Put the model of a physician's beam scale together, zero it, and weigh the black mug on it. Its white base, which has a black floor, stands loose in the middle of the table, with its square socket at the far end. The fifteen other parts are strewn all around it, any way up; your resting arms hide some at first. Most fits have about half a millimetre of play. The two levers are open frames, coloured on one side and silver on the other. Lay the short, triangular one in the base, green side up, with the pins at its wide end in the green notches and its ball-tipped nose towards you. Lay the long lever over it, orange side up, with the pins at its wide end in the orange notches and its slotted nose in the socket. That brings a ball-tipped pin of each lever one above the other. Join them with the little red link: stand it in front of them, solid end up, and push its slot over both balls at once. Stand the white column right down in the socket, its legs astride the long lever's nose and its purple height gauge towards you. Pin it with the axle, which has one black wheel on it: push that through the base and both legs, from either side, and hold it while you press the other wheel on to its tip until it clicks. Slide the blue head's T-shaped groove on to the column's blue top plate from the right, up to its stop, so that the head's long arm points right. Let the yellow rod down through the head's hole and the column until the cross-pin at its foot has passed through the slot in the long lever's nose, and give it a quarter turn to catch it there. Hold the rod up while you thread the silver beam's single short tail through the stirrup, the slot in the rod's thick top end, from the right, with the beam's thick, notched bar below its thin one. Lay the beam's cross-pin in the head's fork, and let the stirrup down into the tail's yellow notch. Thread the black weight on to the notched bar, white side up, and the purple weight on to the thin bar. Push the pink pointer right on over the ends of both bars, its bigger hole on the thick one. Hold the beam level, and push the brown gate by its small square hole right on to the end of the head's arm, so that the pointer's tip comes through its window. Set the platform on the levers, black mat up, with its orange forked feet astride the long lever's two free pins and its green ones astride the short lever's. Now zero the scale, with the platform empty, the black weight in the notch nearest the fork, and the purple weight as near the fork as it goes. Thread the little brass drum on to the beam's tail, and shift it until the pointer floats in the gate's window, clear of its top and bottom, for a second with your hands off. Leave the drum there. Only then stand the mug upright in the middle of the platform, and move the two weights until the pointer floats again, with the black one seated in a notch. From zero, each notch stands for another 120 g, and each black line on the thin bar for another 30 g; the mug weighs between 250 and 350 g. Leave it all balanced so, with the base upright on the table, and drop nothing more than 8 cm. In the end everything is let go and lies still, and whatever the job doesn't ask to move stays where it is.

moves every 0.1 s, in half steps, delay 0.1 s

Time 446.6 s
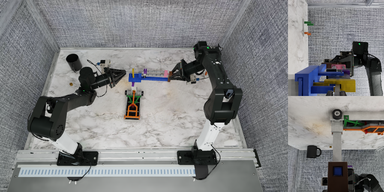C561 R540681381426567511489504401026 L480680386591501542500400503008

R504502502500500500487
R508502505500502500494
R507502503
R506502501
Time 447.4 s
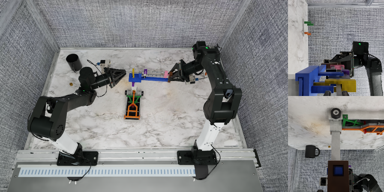C561 R539681381426567511490504401036 L480680386591501542500400503015

hold
hold
hold
L500498500500500500510
L500498500500500500510
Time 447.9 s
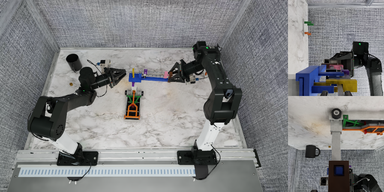C561 R539681381426567511490505401042 L480680386591502542500400503020

L500498500500500500506
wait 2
L500496500
L500496500
L500496500
L500496500
L500496500
hold
L500496500
hold
L500496500
R511496498 L490498492500502500500
R521492496 L482502483
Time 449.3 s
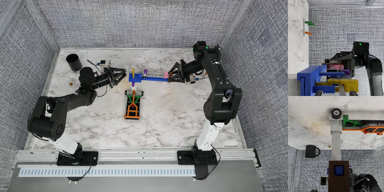C561 R540681381426567511490505401042 L480680386591502542501400503028

R539490501504502500500 L463500476
R551490505511506498500 L442498473501500502500
R562498522525502491500 L417492494503490501500
R566508531540494484500 L404494510503482501500
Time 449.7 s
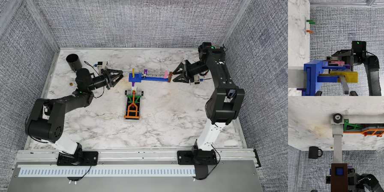C561 R546681381427567513487505401042 L475681384591502542501400504028

R566526550559480474500 L410500520503480501500
R565540568574468464500 L419504522500480500500
R566546581582458454495 L452502510501488502500
R572550589586454449495 L476502499
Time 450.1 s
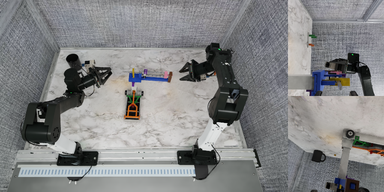C561 R556685388432569524495529404041 L461680388585502553500400504028

R578554595583454444494 L493502493
R585556595581454441500 L496500491
R588550596579452435500 L496500491
R591544596580452432500 L495500492
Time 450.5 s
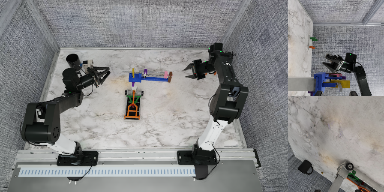C561 R567694399442573536524558422035 L460680388584502554500400504028

R595538596577452427495 L496500493
R598534596574452423495 L496500498
R601528594571452421495
R605522592568454418500
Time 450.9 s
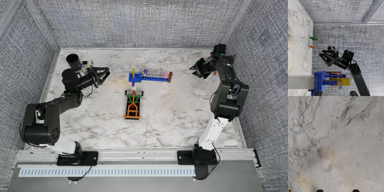C561 R579700410454575548558566452030 L459680388584502554501400503028

R608516590563456414500
R611510588561456410500
R613506582556458409500
R610504574550462408500
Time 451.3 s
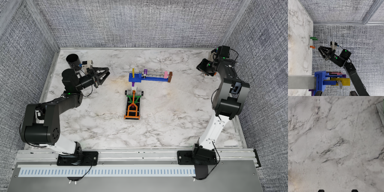C561 R593705419470575559586548484028 L459680388584502554501400503028

R597502561541470419500
R583498551534476431500
R558488541526484452500
R538482533520492468500
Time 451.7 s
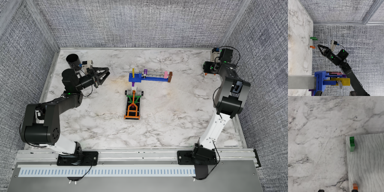C561 R604709424484574566598518504028 L459680388584502554501400503028

R523478528516496480500
R514480525513500487500
R511482521512500490500
R511482521512502492500
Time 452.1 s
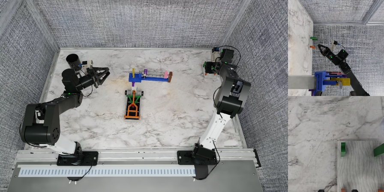C561 R607709425488573567599510508028 L459680388584502554501400503028

R507484519510502493500
R504490514507502496500
R503494508
R500496504
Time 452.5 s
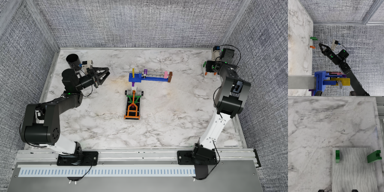C561 R608707427491570570600506507028 L459680388584502554501400503028

hold
hold
hold
R499516520
R498532537501498502500
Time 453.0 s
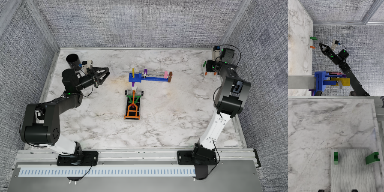C561 R608707428491570571600506507028 L459680388584502554501400503028

R498528537
R492524536
R491510534
R494494535507500500500
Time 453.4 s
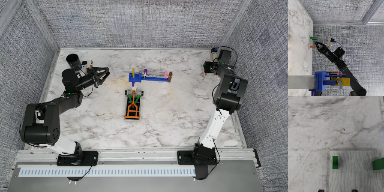C561 R609715431490572569600507507028 L459680388584502554501400503028

R495496529
R496500524
R496498519
R495494515
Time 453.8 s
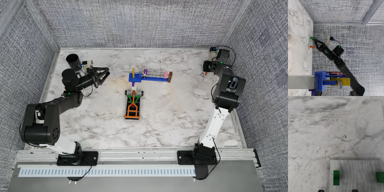C561 R608717435490571570600506508028 L459680388584502554501400503028

R495488510
R498484511
R498484511
R497484509
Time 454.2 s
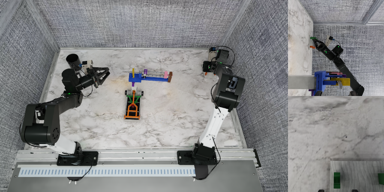C561 R608718435490571570600506508028 L459680388584502554501400503028

R497494514
R497504514
R498510516
R499516513
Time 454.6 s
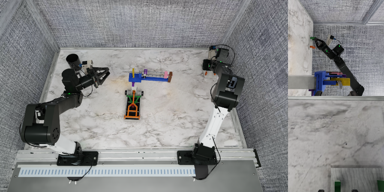C561 R608716438490569571600506508028 L459680388584502554501400503028

R499518510
R499516510
R499512510
R500506507
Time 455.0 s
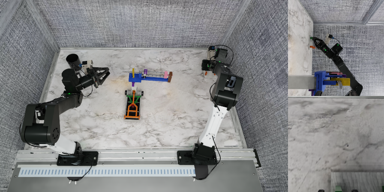C561 R608719439490570571600506507028 L459680388584502554501400503028

R500502504
hold
hold
R501500502500500500472
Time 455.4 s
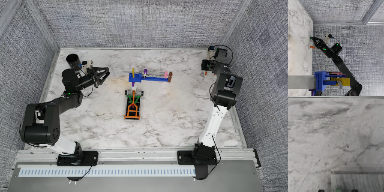C561 R608719440490570571600506507028 L459680388584502554501400503028

R501500502500500500472
R500500500500500500491
R500502500500498500495
R500502500500498500495
